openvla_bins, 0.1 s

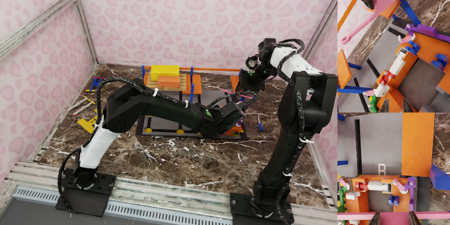R 303 -92 871, -28 39 88, 95 23 20, 31. L 202 6 836, 30 -24 92, 54 84 4, 16. Camera 746, 0 -67 -74

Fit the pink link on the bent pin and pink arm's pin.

121 126 131 127 124 129 0 128 128 128 127 128 128 41
